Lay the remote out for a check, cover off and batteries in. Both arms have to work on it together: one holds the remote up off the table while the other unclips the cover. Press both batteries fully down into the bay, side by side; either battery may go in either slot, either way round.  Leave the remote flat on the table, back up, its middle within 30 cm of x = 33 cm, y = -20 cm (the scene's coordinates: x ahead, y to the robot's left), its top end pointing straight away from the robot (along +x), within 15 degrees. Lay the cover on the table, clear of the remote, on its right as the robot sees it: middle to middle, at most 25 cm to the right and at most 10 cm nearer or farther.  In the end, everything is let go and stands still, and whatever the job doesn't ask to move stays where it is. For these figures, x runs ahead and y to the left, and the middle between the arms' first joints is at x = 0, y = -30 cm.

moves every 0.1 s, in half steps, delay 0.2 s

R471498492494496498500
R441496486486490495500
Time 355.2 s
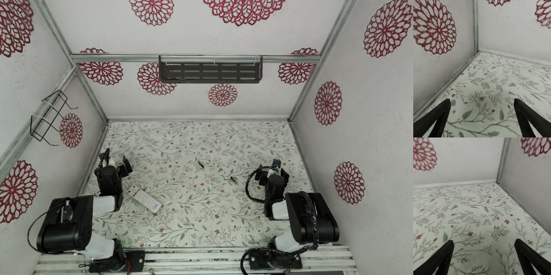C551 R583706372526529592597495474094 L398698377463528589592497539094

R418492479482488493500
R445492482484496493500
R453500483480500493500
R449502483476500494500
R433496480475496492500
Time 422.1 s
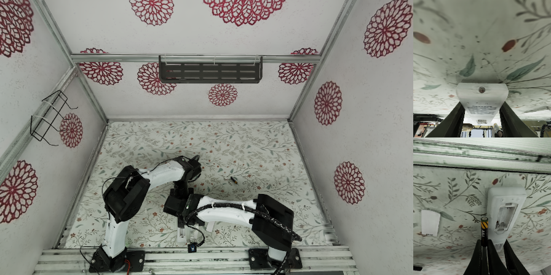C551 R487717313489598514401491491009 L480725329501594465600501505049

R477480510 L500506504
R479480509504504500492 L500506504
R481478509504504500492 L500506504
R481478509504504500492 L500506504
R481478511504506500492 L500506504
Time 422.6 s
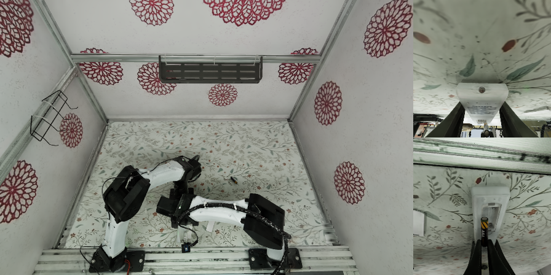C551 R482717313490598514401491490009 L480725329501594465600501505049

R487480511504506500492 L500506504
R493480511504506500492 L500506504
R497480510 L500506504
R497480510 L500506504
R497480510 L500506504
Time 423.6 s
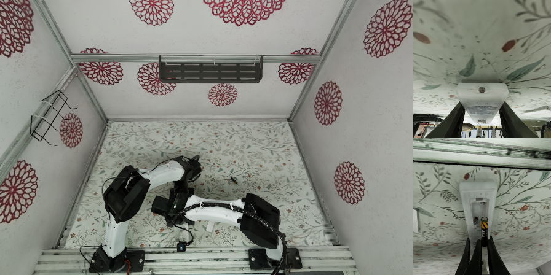C551 R479715314490598516401491492009 L480725329500594465600501505049

R500496502 L500506504
R498496502 L500506504
R498496500 L500506504
R498496500 L500506504
R498496500 L500506504
R498496500 L500506504
L500506504
L500506504
L500506504
R496504498498498500492 L500506504
R496510494496498500492 L500506504
R496510494 L500506504
R496516494 L500506504
R496524494 L500506504
R498522496 L500506504
R500526496 L500506504
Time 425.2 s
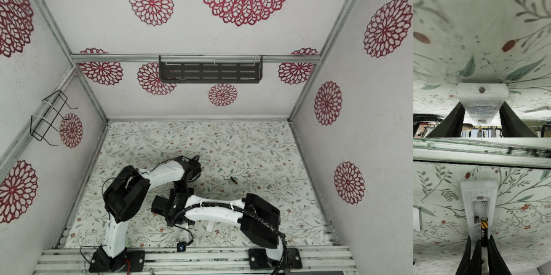C551 R479715314490598516401491492009 L480725329500594465600501505049

R504530494496498496492 L500506504
R506536494494498494492 L500506504
R508540493494498494492 L500506504
R509538491493498492492 L500506504
R509536491495498492492 L500506504
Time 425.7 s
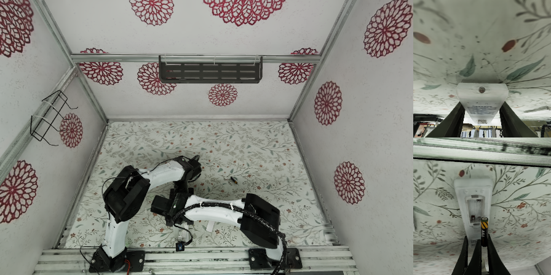C551 R478715315488598517401490492009 L480725329500594465600501505049

R511534491495498492492 L500506504
R511532491495498492492 L500506504
R511532491494498494492 L500506504
R513532491494498494492 L500506504
R512528493496498494492 L500506504
R506516496 L500506504
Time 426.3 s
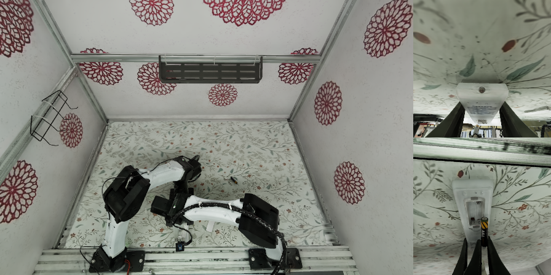C551 R478717314489598516401491492009 L480725329500594465600501505049

R500506498 L500506504
L500506504
L500506504
L500506504
L500506504
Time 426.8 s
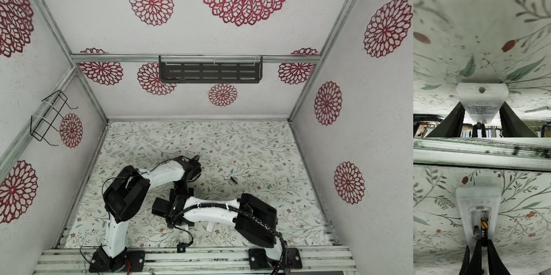C551 R479720314491599515401492492009 L480725329500594465600501505049

L500506504
R501500492 L500506504
R503500486 L500506504
R503500486 L500506504
R503496482 L500506504
R505496478 L500506504
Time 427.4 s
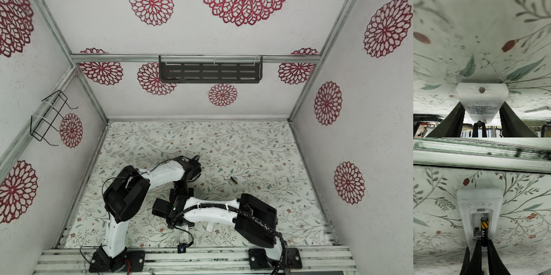C551 R479720314491598515401492491009 L480725329500594465600501505049

R505496478 L500506504
R504496472 L500506504
R506496470 L500506504
R506496470 L500506504
R506496474494502500492 L500506504
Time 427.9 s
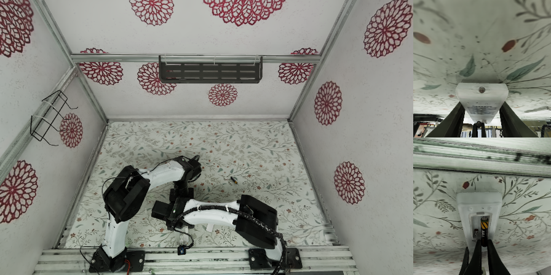C551 R479720312491598517401492491009 L480725329500594465600501505049

R507496478494502500492 L500506504
R505496478494502500492 L500506504
R505496478494502500492 L500506504
R505496478494502500492 L500506504
R505496480494502500492 L500506504
R505494486494500500492 L500506504
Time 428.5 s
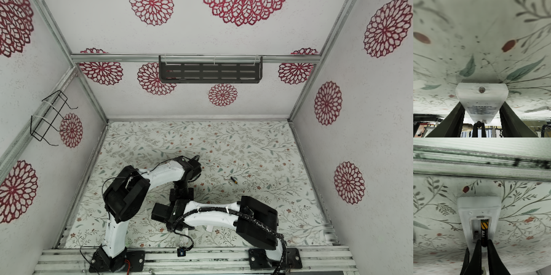C551 R479720311491598517401492491009 L480725329500594465600501505049

R503494490 L500506504
R503496490 L500506504
R503496490 L500506504
R503496490 L500506504
R503496490 L500506504
R503496490 L500506504
R503496490 L500506504
R503496492 L500506504
R503498492 L500506504
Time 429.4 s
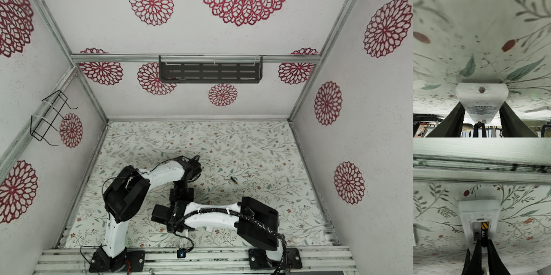C551 R479720310490598517401492492009 L480725329500594465600501505049

R501498492 L500508506
R502502494 L500508506
R500506498 L501506508
R500506498 L499506508
R500506498 L499506508
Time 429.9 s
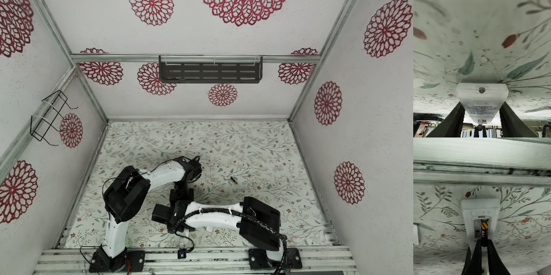C551 R480719309490598515401491492009 L480725328500593464600502504049

R500506498 L499506508
R500506498 L499506508
R500506498 L499506508
R500506498 L499506508
R500506500 L499506508
R498504506 L499506508
R499504512 L499506508
R497504518 L499506508
R497504522498500498492 L501506508
R498502524 L499506508
R498504526 L499506508
R496504530506502500492 L501506508
R498504530508502499492 L499506508
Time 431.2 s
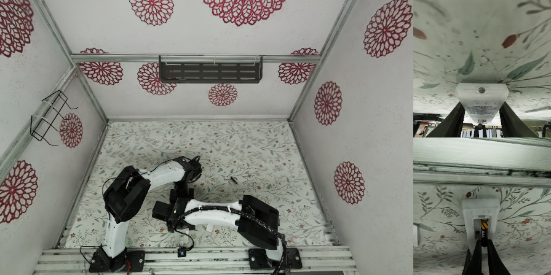C551 R480719310490599510401491492009 L480725328500593464600502504049

R498504528510502499492 L499506508
R498502528512502499492 L499506508
R498502528512502499492 L501506508
R498502530512502499492 L499506508
R498502528512502499492 L499506508
R498502528512502499492 L499506508
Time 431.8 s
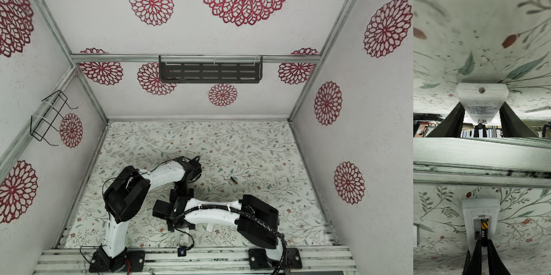C551 R480719310490599509401491492009 L480725328500593464600502504049

R496502526512504501492 L499506508
R494498524510504501492 L499506508
R493496522510502503492 L499506508
R491496519508502503492 L501506508
R493496516506502504492 L501506508
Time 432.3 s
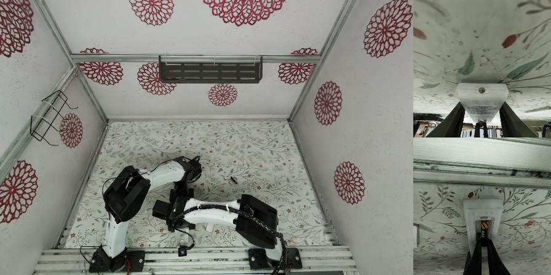C551 R480720310492599510401493491009 L480725328500593464600502504049

R493496513506502504492 L499506508
R493498509 L499506508
R494498504 L499506508
R494498502 L501506508
L501506508
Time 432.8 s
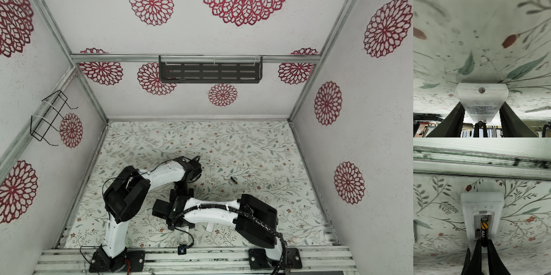C551 R479720312491599513401492491009 L480725328500593464600502504049

L499506508
L499506508
L501506508
R500502498502502502492 L499506508
R502504500504504502492 L499506508
R504504494 L499506508
R503504490 L501506508
R505504484 L501506508
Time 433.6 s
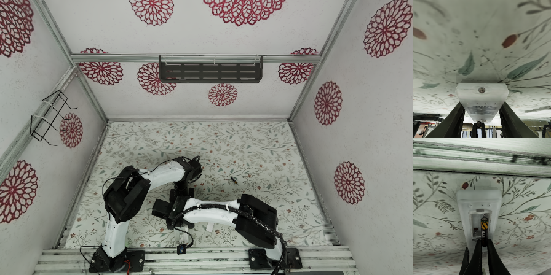C551 R479720313490598514401491492009 L480725328500593464600502504049

R505502478 L499506508
R505504478 L501506508
R506502474 L501506508
R506502470 L499506508
R506502470 L501506508
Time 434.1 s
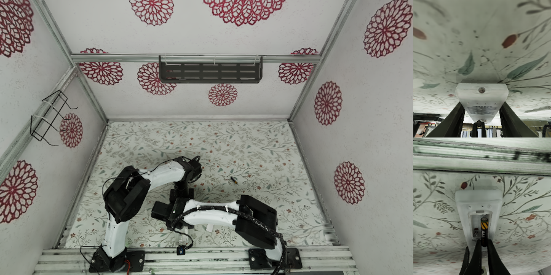C551 R479720313491598517401492493009 L480725328500593464600502504049

R506504470 L501506508
R506504472494498502492 L499506508
R506504472494498502492 L499506508
R506504472494498500492 L499506508
R506504472492498501492 L501506508
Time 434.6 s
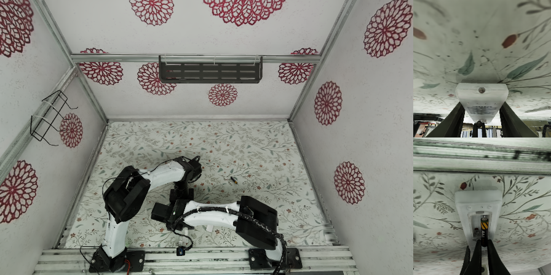C551 R479720313491598519401492494009 L480725328500593464600502504049

R504504474492498501492 L499506508
R505502482494500500492 L501506508
R505502486494500498492 L501506508
R505502488494498498492 L501506508
R505500492 L501506508
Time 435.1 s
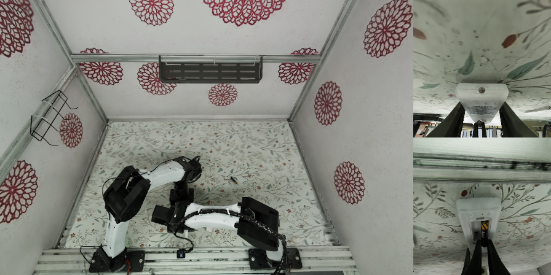C551 R479721310489598518401491493009 L480725328500593464600502504049

R506500494 L499506508
R504500494 L501506508
R504500496 L501506508
R504500496 L501506508
R504500496 L501506508
R504500496 L499506508
R504500496 L501506508
R504500496 L501506508
R504500496 L501506508
R504500496 L501506508
R504500496 L501506508
R504500496 L501506508
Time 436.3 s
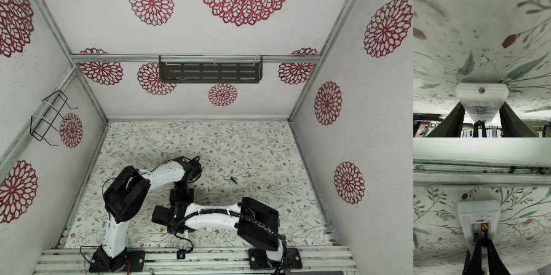C551 R479721310489598517401490494009 L480725328500593464600502504049

R504502496492500499492 L499506508
R506504496484500497492 L501506508
R506508496478498497492 L499506508
R504508496474498496492 L499506508
R502510496474496496492 L499506508
R498514496474496496492 L499506510
R496516500482498497492 L499506510
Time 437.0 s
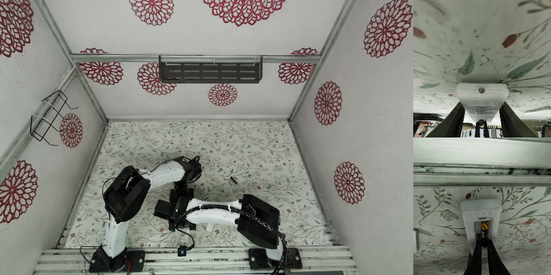C551 R481721309489599505401490496009 L480725328500593464600502504049

R496514498490498497492 L499506510
R496512498496498496492 L499506510
R496510500 L499506510
R496510500 L499506510
R496510500 L499506510
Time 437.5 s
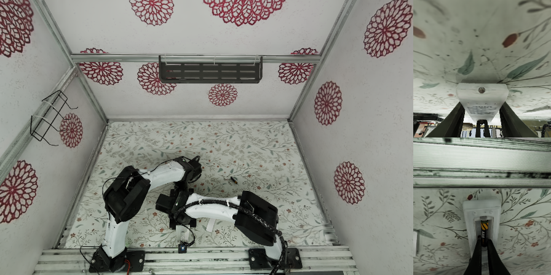C551 R481721310489599498401489496009 L480725328500593464600502504049

R496510500 L499506510
R496510500 L499506510
R496510500 L499506510
R496508500 L499506510
R496508500 L499506510
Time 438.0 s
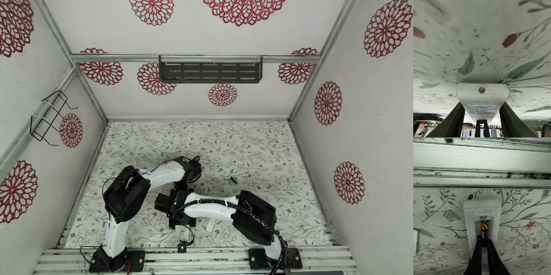C551 R480722310491600497401491495009 L480725328500593464600502504049

R496508500 L499506510
R496508500 L499506510
R496508500 L499506510
R496508500 L499506510
R496508500 L499506510
R496508500 L499506510
R496508500 L499506510
R496508500 L499506510
R496496506514500501492 L499506510
R495486512530500502492 L499506510
R493482518544500503492 L499506510
R492478527554502504492 L499506510
R492482531544504505492 L499506510
R492486537530506506492 L499506510
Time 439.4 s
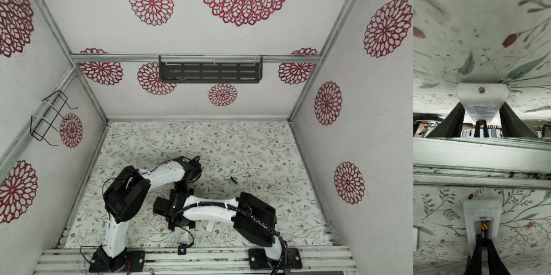C551 R480721309492599508401493491009 L480725328500593464600502504049

R494490536522508507492 L499506510
R494494536520508507492 L499506510
R494496536520508507492 L499506510
R494498536520508507492 L499506510
R494498536520508507492 L499506510
R494498536520508507492 L499506510
R494498536520508507492 L499506510
R494498536520508507492 L499506510
R494498536520508507492 L499506510
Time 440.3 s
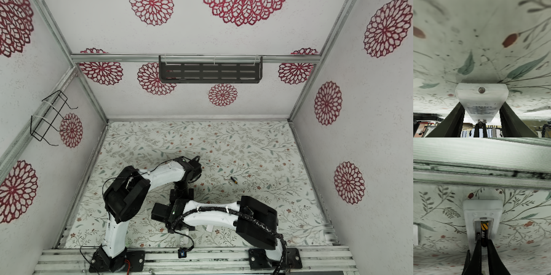C551 R480720309492599512401493490009 L480725328500593464600502504049

R494498536520508507492 L499506510
R494496534520506505492 L499506510
R492494535518506505492 L499506510
R492492533518506505492 L499506510
R492492531516506505492 L499506510
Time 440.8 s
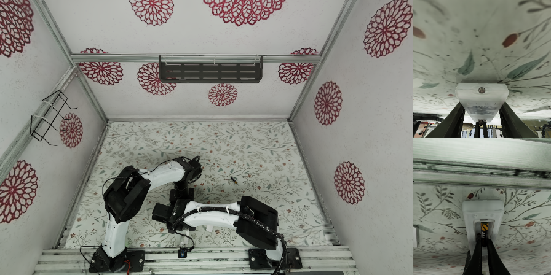C551 R480721310492599513401493491009 L480725328500593464600502504049

R494492530516504505492 L499506510
R494492530516504503492 L499506510
R494492528516504503492 L499506510
R494492530516504503492 L499506510
R494494528514504503492 L499506510
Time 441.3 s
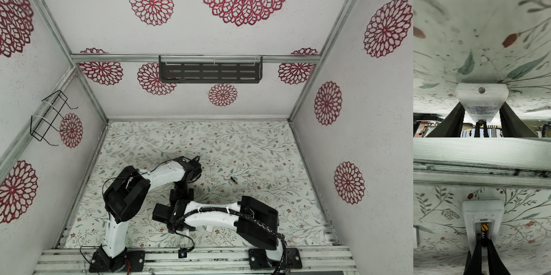C551 R480721310491599514401493492009 L480725328500593464600502504049

R496494528514504503492 L499506510
R496494528514504503492 L499506510
R494494526514502503492 L499506510
R494494524512502503492 L499506510
R494494524512502503492 L499506510
R494494524512502503492 L499506510
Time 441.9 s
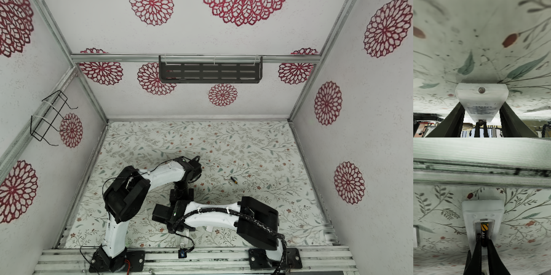C551 R480721310491599515401493491009 L480725328500593464600502504049

R495494522512502503492 L499506510
R495494518508502501492 L499506510
R497494512 L499506510
R497494510 L499506510
R500496502 L499506510
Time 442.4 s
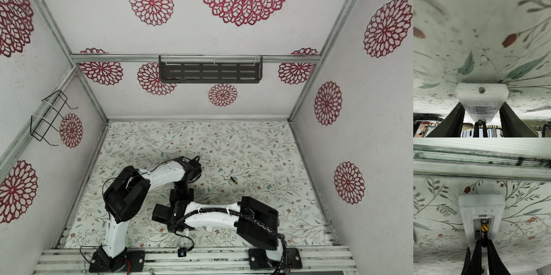C551 R479720313490597521401491492009 L480725328500593464600502504049

L499506510
R500498496 L499506510
R500498494 L499506510
R500498494 L499506510
R500498496 L499506510
R500498496 L499506510
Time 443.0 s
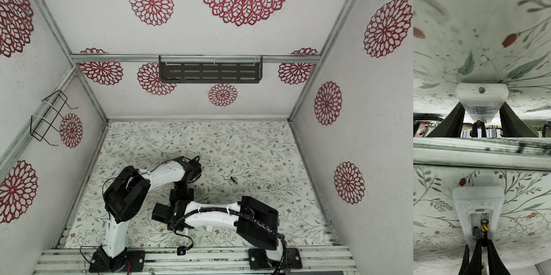C551 R479720314490597522401491492009 L480725328500593464600502504049

R502498496 L499506510
L499506510
L499506510
L499506510
L499506510
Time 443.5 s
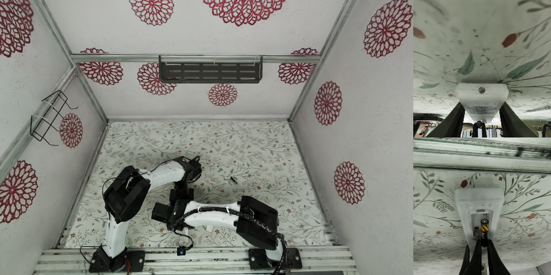C551 R479720313490597520401492492009 L480725328500593464600502504049

L499506510
R498498500504500502492 L499506510
R498498500508500501492 L499506510
R500500500512502503492 L499506510
R500500502514502503492 L499506510
R502500500512502503492 L499506510
R502498500508502503492 L499506510
R502498500506502504492 L499506510
R502498500506502504492 L499506510
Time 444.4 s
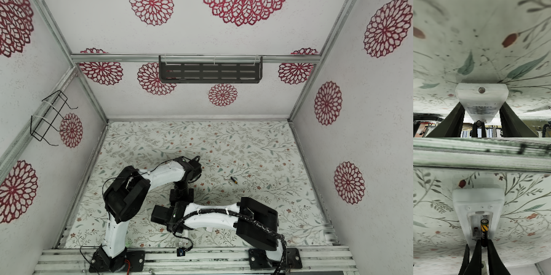C551 R479720313491597524401492493009 L480725328500593464600502504049

R502498500506500504492 L499506510
L499506510
L499506510
L499506510
L499506510
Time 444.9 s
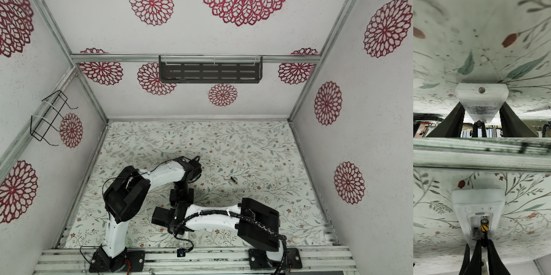C551 R479720313489596527401491493009 L480725328500593464600502504049

L499506510
L499506510
L499506510
L499506510
R502500496 L499506510
R501502490 L499506510
R501502486 L499506510
R501502482 L499506510
R501502480 L499506510
R501502478 L499506510
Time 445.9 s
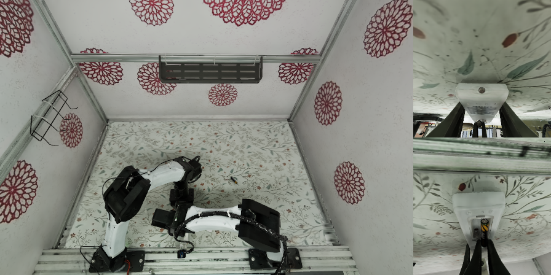C551 R479720312489595528401491492009 L480725328500593464600502504049

R503502478 L499506510
R503502478 L499506510
R501502480494500498492 L499506510
R501504480492498499492 L499506510
R501504482492498499492 L499506510
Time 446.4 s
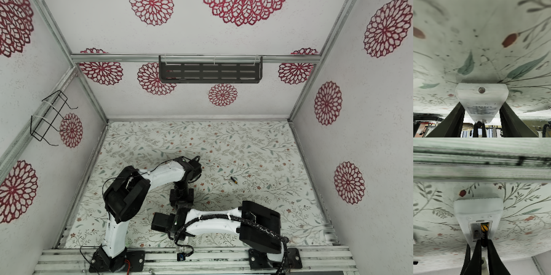C551 R479720311489595530401491493009 L480725328500593464600502504049

R501504482492498499492 L499506510
R501504484492498499492 L499506510
R501502482492498499492 L499506510
R501502484494498498492 L499506510
R501502486494498498492 L499506510
R501502488494498498492 L499506510
R501502492 L499506510
R502502494 L499506510
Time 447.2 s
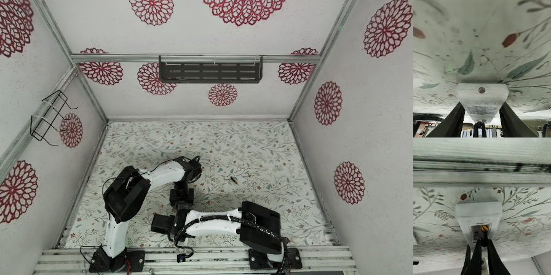C551 R479720310489595529401491493009 L480725328500593464600502504049

R502502494 L499506510
R502502494 L499506510
R502502494 L499506510
R502502494 L499506510
R502502494 L499506510
R502502494 L499506510
R502502494 L499506510
R502502494 L499506510
R502502494 L499506510
R500502496492498503492 L499506510
R500504496486498507492 L499506510
R500506496481496511492 L499506510
R500506496479494515492 L499506510
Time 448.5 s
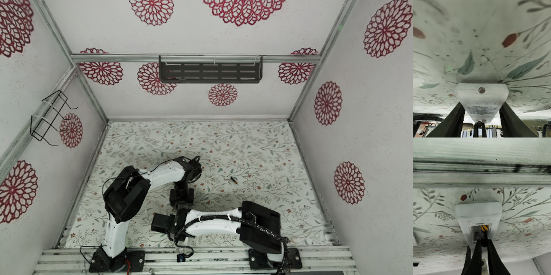C551 R479721310489596526401490494009 L480725328500593464600502504049

R498506496481492515492 L499506510
R498506496485492513492 L499506510
R498504494491492509492 L499506510
R498504494496494506492 L499506510
R498504494498494506492 L499506510
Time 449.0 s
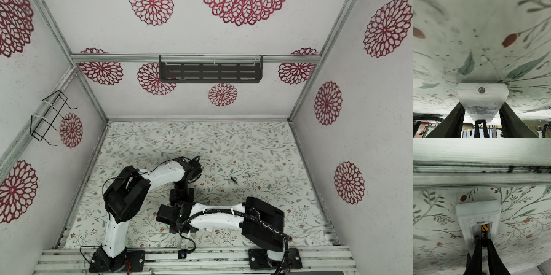C551 R479722310482597515402483495009 L480725328500593464600502504049

R500504496498496506492 L499506510
R498504496498496504492 L499506510
R498502496 L499506510
R498502496 L499506510
R500502496 L499506510
